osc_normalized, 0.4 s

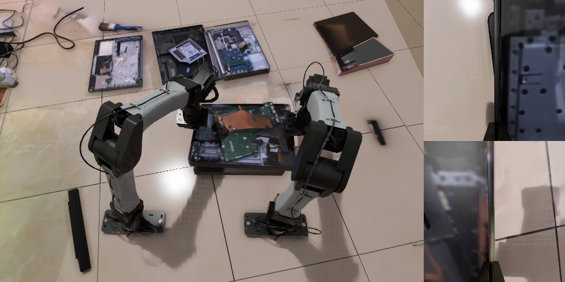R 302 -307 82, 12 1 -99, -7 -100 -2, 4. L 322 45 82, 13 1 -99, -9 -100 -2, 5. Camera -146 -41 847, 47 2 -88, 2 -100 -1

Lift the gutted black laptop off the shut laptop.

[-0.005, -0.004, -0.004, 0.005, 0.003, -0.003, 1.00, -0.005, 0.000, -0.007, 0.004, -0.001, 0.000, 1.00]
